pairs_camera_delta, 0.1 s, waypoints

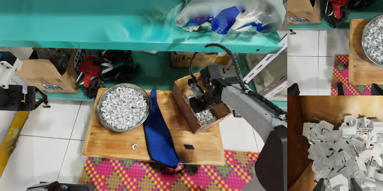R 235 56 687, -10 35 93, 94 -28 20, 35. L -347 5 451, 7 1 100, 100 4 -7, 93. Camera 686, -3 -46 -89

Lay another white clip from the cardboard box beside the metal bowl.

R: position x=+1 y=-2 z=-1 rotation rx=+0.3 ry=+0.0 rz=+0.0 grip=-3 | L: position x=+0 y=+0 z=+0
